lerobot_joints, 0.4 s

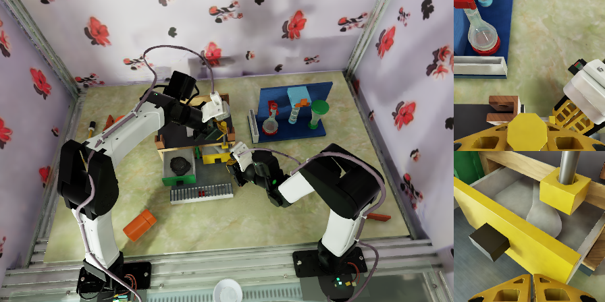R joints 36 103 27 50 -8 -4, 324 -46 42, 65 63 -43, 69 -72 -1, 0. L joints -30 113 96 -41 41 46, 369 -26 171, 4 -76 -65, -100 -5 1, 16. Camera -117 -19 841, 52 -2 -85, -7 -100 -2
{"right_j1.pos": 35.6, "right_j2.pos": 103.1, "right_j3.pos": 27.4, "right_j4.pos": 50.2, "right_j5.pos": -7.6, "right_j6.pos": -3.6, "right_grip.pos": 0, "left_j1.pos": -30.4, "left_j2.pos": 112.9, "left_j3.pos": 96.2, "left_j4.pos": -40.8, "left_j5.pos": 40.6, "left_j6.pos": 45.5, "left_grip.pos": 17}

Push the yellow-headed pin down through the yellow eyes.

{"right_j1.pos": 32.8, "right_j2.pos": 108.3, "right_j3.pos": 31.2, "right_j4.pos": 56.4, "right_j5.pos": -10.1, "right_j6.pos": -4.1, "right_grip.pos": 0, "left_j1.pos": -30.4, "left_j2.pos": 112.9, "left_j3.pos": 96.2, "left_j4.pos": -40.8, "left_j5.pos": 40.6, "left_j6.pos": 45.5, "left_grip.pos": 0}
